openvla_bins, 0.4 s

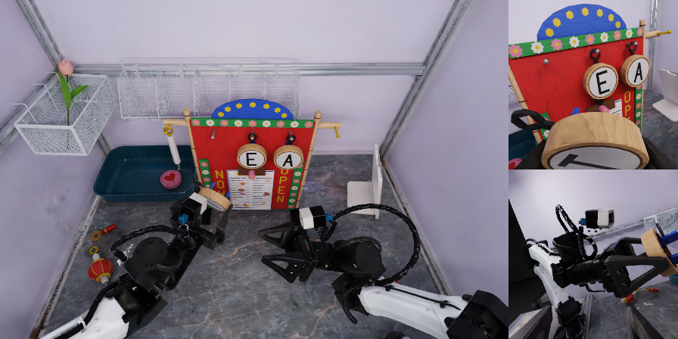R 22 157 545, -95 -21 -23, -9 -49 86, 63. L -93 73 608, 43 -73 53, 90 41 -16, 78. Camera 817, 2 -67 -75

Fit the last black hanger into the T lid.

128 128 128 128 128 127 181 122 110 141 128 22 148 183
